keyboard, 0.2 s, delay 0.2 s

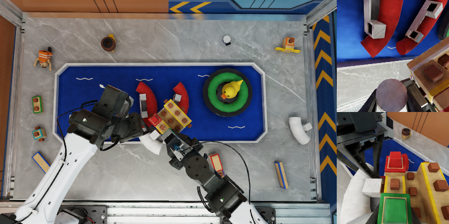R 12 701 -7, -56 53 64, 72 -6 69, 31. L -81 727 8, 51 85 -11, 84 -46 29, 40. Camera 860, 1 100 10, 100 -1 0

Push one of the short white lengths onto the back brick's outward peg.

R> d1 r5 w2 i1 x31 L> a1 f6 w1 j1 x40
